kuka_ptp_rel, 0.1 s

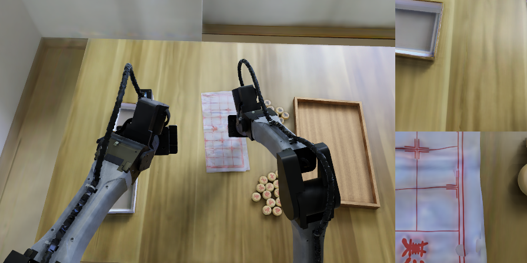R joints 16 125 88 -26 6 11, 498 -102 36, 47 3 -88, 6 -100 0, 36. L joints -21 79 70 -45 -15 -19, 355 145 225, 63 4 -77, 6 -100 0, 93. Camera -55 17 959, 50 2 -87, 4 -100 0

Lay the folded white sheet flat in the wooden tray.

R: PTP_REL {A1 -0.03, A2 0.35, A3 -0.43, A4 0.84, A5 -0.03, A6 -0.16}
R: GRIP(36.3)
L: GRIP(93.2)
